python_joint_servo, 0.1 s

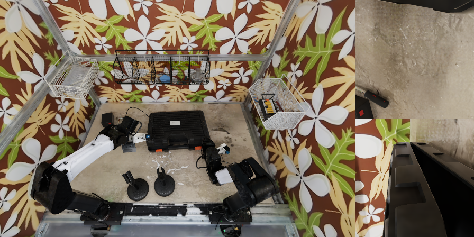R joints 22 89 13 60 18 95, 351 -217 101, 96 5 -28, -28 -2 -96, 39. L joints -26 85 63 -43 -17 60, 337 201 146, 50 9 -86, -86 -11 -50, 90. Camera -101 -70 889, 62 2 -79, 1 -100 -2
right.servo_j([0.382, 1.557, 0.229, 1.051, 0.313, 1.666])
right.gripper.move(0.039)
left.servo_j([-0.453, 1.477, 1.103, -0.747, -0.305, 1.046])
left.gripper.move(0.090)

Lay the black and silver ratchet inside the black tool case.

right.servo_j([0.370, 1.363, 0.390, 0.635, 0.281, 1.683])
right.gripper.move(0.000)
left.servo_j([-0.342, 1.423, 1.052, -0.739, -0.200, 1.149])
left.gripper.move(0.089)
